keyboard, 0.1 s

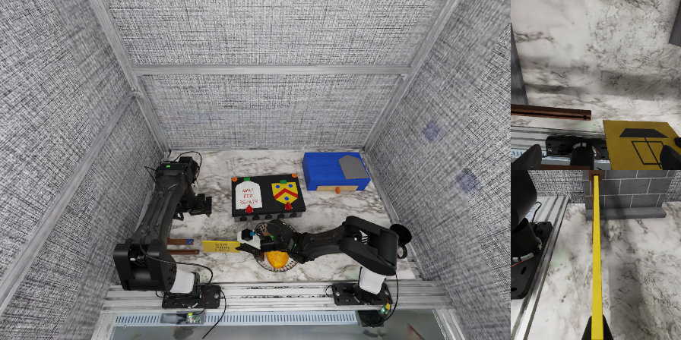R -59 788 273, -93 36 0, 0 1 100, 4. L -216 695 355, 2 100 -3, 99 -1 12, 92. Camera 889, 0 77 63, 100 0 0

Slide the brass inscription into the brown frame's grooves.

R> x4
